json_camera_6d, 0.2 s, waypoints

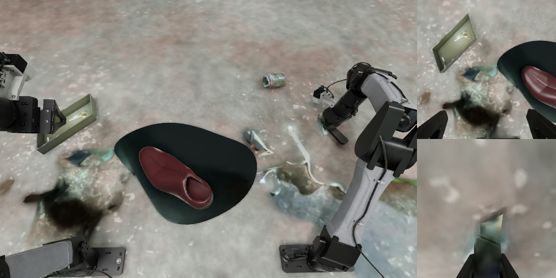R 452 -56 842, -2 46 89, 85 -46 26, 28. L -375 -43 497, -1 4 100, 100 1 1, 92. Camera 724, 2 -48 -88
{"right": {"position": [0.452, -0.056, 0.842], "rotation": [-0.527, -0.759, 0.383, 0.850, -0.458, 0.261], "gripper": 0.028}, "left": {"position": [-0.375, -0.043, 0.497], "rotation": [0.009, -0.999, 0.039, 1.000, 0.010, 0.012], "gripper": 0.092}}

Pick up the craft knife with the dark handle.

{"right": {"position": [0.440, -0.081, 0.791], "rotation": [-0.518, -0.779, 0.352, 0.854, -0.446, 0.270], "gripper": 0.000}, "left": {"position": [-0.372, -0.043, 0.497], "rotation": [0.002, -0.999, 0.033, 1.000, 0.003, 0.006], "gripper": 0.092}}
